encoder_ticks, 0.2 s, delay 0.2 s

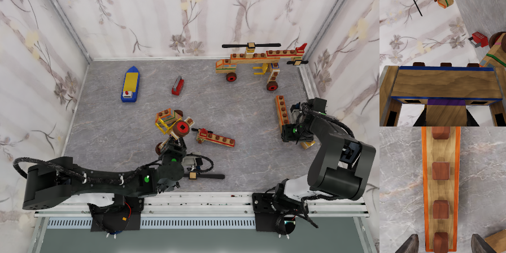R joints -19 84 44 -35 -5 -20, 267 -391 37, 26 -1 -97, -1 -100 1, 57. L joints -81 70 22 29 -70 98, 204 76 183, 99 -14 -10, -3 45 -89, 31. Camera -127 9 879, 47 2 -88, 1 -100 -2
1836,3009,2547,1650,1990,1826,57,1128,2850,2302,2375,1253,3157,31

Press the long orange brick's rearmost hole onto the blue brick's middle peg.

1847,3032,2534,1690,1991,1843,57,1128,2850,2302,2375,1253,3158,0
